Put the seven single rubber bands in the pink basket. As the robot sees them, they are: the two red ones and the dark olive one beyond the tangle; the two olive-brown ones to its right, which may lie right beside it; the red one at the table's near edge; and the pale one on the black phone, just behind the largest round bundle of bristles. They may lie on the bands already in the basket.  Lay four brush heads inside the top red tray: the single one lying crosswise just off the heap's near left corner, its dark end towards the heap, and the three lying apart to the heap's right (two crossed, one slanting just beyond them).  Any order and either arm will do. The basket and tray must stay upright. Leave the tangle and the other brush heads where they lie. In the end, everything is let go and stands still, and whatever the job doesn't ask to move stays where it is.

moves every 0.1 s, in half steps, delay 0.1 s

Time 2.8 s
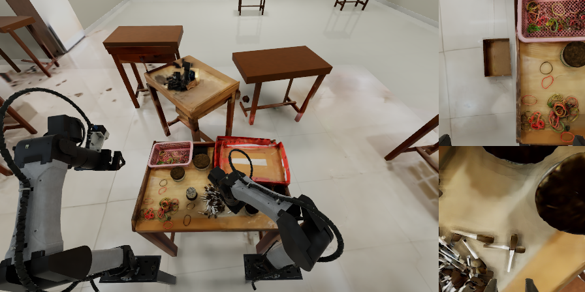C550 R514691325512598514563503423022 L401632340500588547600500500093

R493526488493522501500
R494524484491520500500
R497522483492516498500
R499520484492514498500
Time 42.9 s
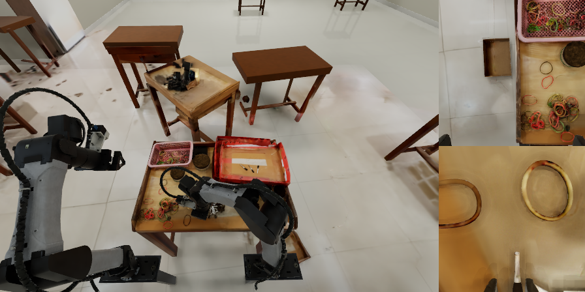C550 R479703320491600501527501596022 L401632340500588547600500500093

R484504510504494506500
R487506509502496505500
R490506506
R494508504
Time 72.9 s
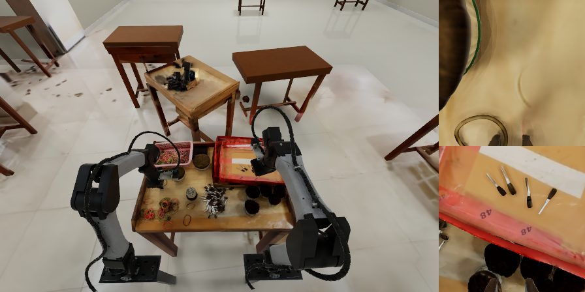C550 R539662351488593533595501532022 L426705355513599498512496401018

L501518507
L499518506
L499518506
L501518507
L499518506504500502495
L501518507504500502495
L500518504502500501493
L501516503502500501494
L500518500501500503495
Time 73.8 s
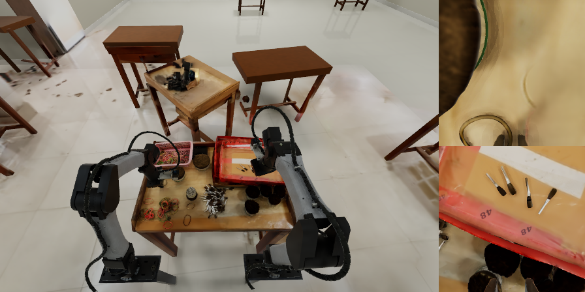C550 R539662351488593533595501532022 L426705356514599500512498401009

L502516496499500502495
L501516494497500501495
L499516493
L499516493
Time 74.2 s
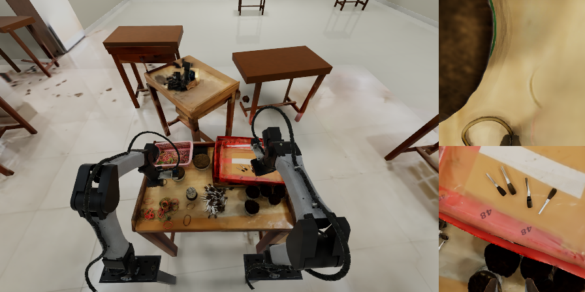C550 R539662351488593533595501532022 L425705356514599501512499401003

L500516491
L502500492496500503506
L503482493
L501458494
L498434495
L497436501
L498446508
L499458506506500501500
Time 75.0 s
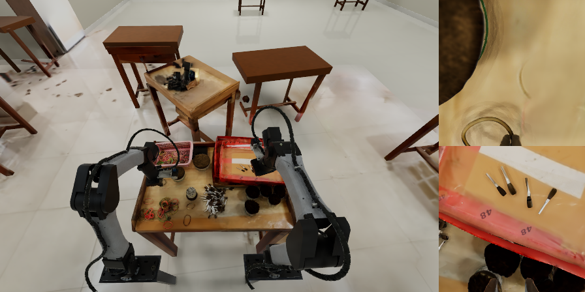C550 R539662351488593533595501532022 L425702355513599497512495401003

L500462509508500502500
L500462513511500501500
L500462513511500501500
L499466515511500501500
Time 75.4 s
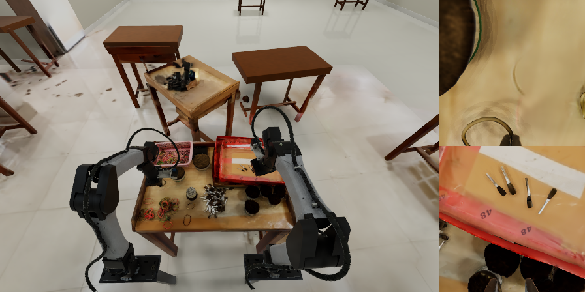C550 R539662351488593533595501532022 L425700354513599496512494401003

L499478511506500501500
L498492504
hold
L498504499
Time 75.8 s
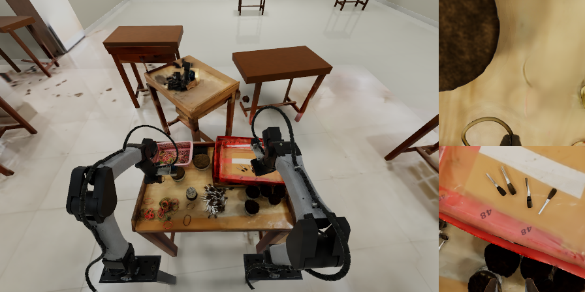C550 R539662351488593533595501532022 L425696356514599500512498401003

L500504500
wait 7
L500480509503490499500
L499458515505478498500
L504432538507464499500
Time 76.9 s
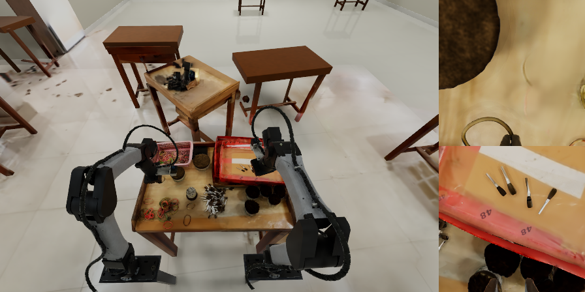C550 R539662351488593533595501532022 L425695357513599500514499401003

L509414555508456497500
L512420568508454497500
L516444568504458497500
L519476558495460497500
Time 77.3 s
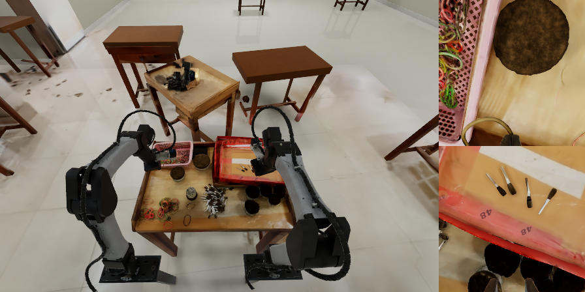C550 R539662351488593533595501532022 L426682367514598512529508405003

L514500531490470497500
L514508540494470499500
L515512552496470498500
L521514577501466498500
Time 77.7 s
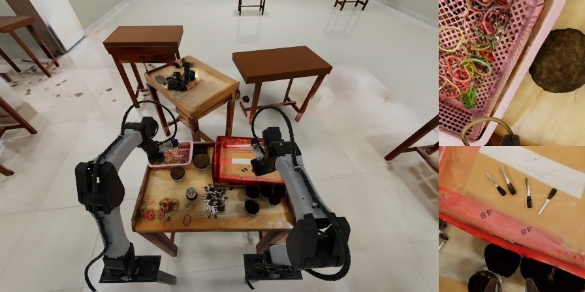C550 R539662351488593533595501532022 L428678377513598514545507411003

L516516554501474498500
L513532546501470498500
L512544548503466499500
L515546561505466498500
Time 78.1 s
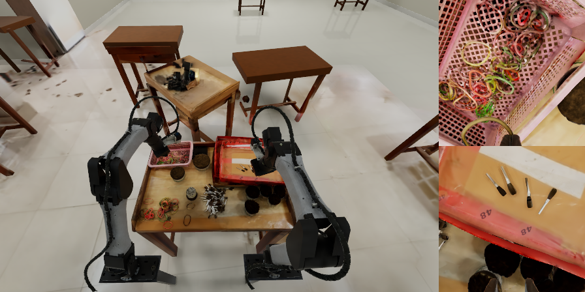C550 R539662351488593533595501532022 L431680386511598516556507418003

L514556558507464499500
L511552547510466498500
L508544539510466498500
L505540531510472498500
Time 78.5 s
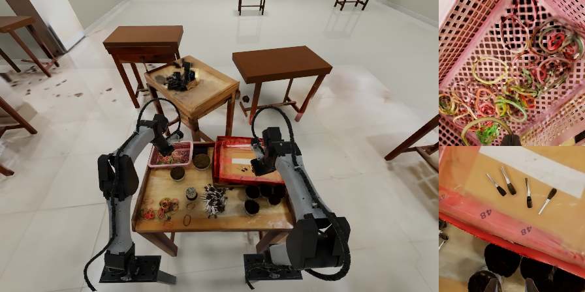C550 R539662351488593533595501532022 L432687393509598520568509428003

L504544524507474499500
L503546517504476500500
L504544515504478500500
L504542515504480500500
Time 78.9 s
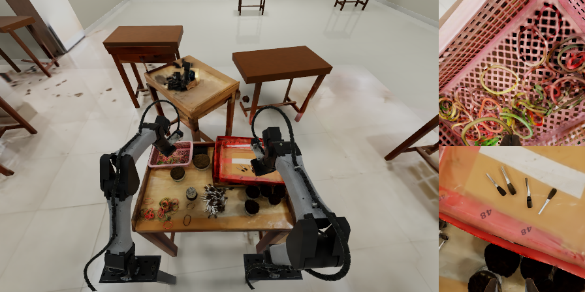C550 R539662351488593533595501532022 L433690395507597524576511436003

L503538512503484499500
L502538510503484499500
L501540507503482499500
L502538505503484499500
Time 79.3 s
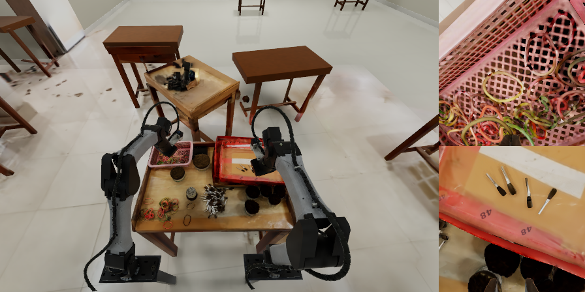C550 R539662351488593533595501532022 L433693396505596526581511442003

L504528506502490501500
L503520508504494502500
L504518506
L502518505
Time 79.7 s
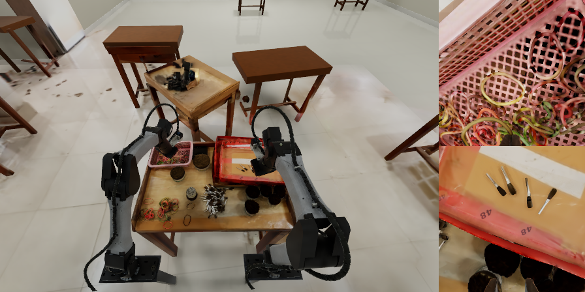C550 R539662351488593533595501532022 L433695397504596527583512446003

L503520504
L502518501
L502514501
L500510500
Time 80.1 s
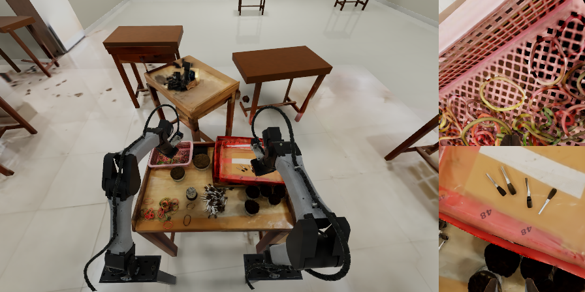C550 R539662351488593533595501532022 L433696397504596528584512446003

hold
hold
hold
hold
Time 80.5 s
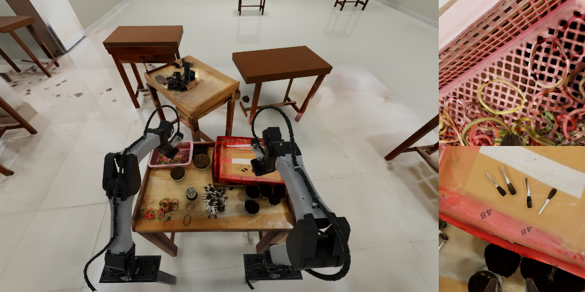C550 R539662351488593533595501532022 L433697397504596528584513447003

L499498497498500499516
L499496497498500499516
L497476492497508501510
L498456486494516504500
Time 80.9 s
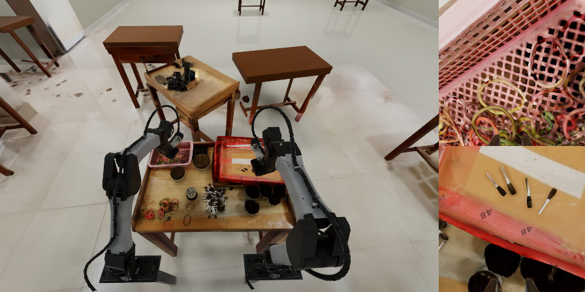C550 R539662351488593533595501532022 L433697397503596528584512447018

L491426467491528505500
L487398454493536505500
L480404431491538505500
L479404414494536504500
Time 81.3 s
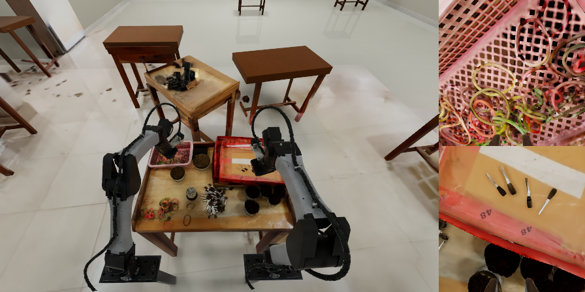C550 R539662351488593533595501532022 L433694394503597522579512439018

L474412410497534501500
L471438404495532502500
L472462407495532502500
L474476407495534502500
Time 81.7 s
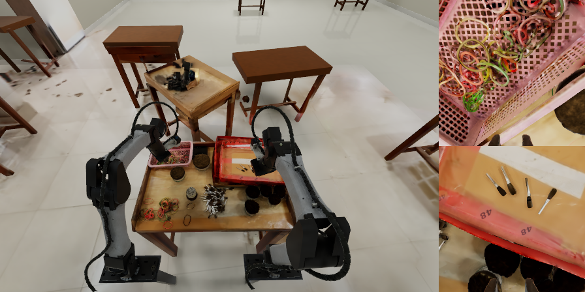C550 R539662351488593533595501532022 L429684379503599517567510426018

L474484412497534501500
L475484419500534500500
L475488423503532499500
L477494427503532499500
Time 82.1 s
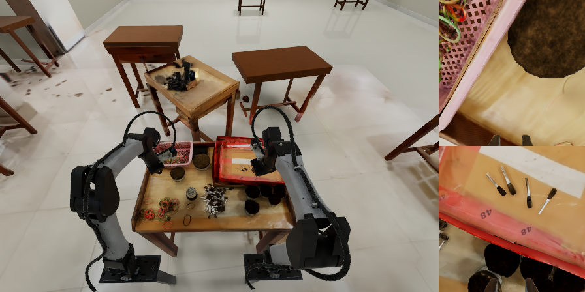C550 R539662351488593533595501532022 L424686363502600509556506417018

L477500427503532499500
L478504430503532499500
L477510431503534499500
L478512434501536498500
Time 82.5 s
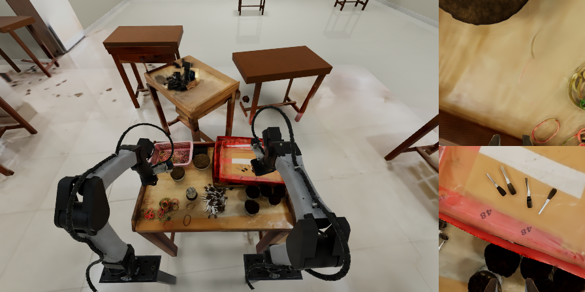C550 R539662351488593533595501532022 L420690350502600504544503410018

L482510445503534499500
L484508455502534501500
L489506463502532501500
L488504470502528501500
